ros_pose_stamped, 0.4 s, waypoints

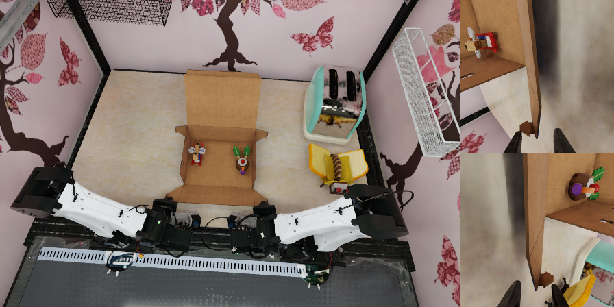R 106 -140 66, 74 0 -67, 67 13 73, 28. L 104 165 66, 74 1 -67, -67 13 -73, 28. Camera -184 -35 915, 50 1 -87, 6 -100 2
right_pose: {position: {x: 0.1061, y: -0.1398, z: 0.0663}, orientation: {x: 0.604, y: 0.687, z: 0.268, w: 0.302}}
right_gripper: {position: 0.0278}
left_pose: {position: {x: 0.1040, y: 0.1650, z: 0.0659}, orientation: {x: -0.603, y: 0.688, z: -0.264, w: 0.307}}
left_gripper: {position: 0.0284}

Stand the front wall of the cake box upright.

right_pose: {position: {x: 0.1196, y: -0.1378, z: 0.0533}, orientation: {x: 0.601, y: 0.691, z: 0.266, w: 0.300}}
right_gripper: {position: 0.0280}
left_pose: {position: {x: 0.1182, y: 0.1635, z: 0.0526}, orientation: {x: -0.602, y: 0.688, z: -0.266, w: 0.305}}
left_gripper: {position: 0.0277}
